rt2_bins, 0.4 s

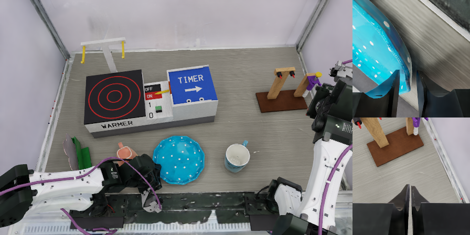R 242 -415 262, 79 -33 -52, -38 -93 1, 0. L 125 108 19, 22 -52 -83, -31 76 -56, 23. Camera -193 7 938, 51 2 -86, -1 -100 -3

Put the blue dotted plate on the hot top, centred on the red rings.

0 128 128 128 128 128 128 255 129 127 128 128 127 128 186
